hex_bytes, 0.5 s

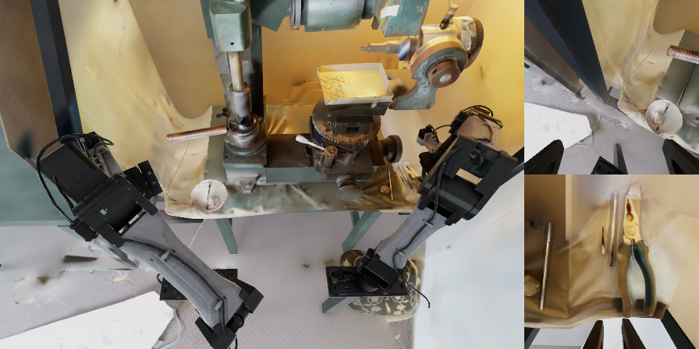R 492 745 456, 4 100 8, 99 -5 15, 18. L -299 502 287, -34 72 60, 87 1 49, 92. Camera 823, -2 85 53, 100 2 0

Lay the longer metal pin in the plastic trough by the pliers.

6D05AA45977595039ACE480E7FC800805812800000
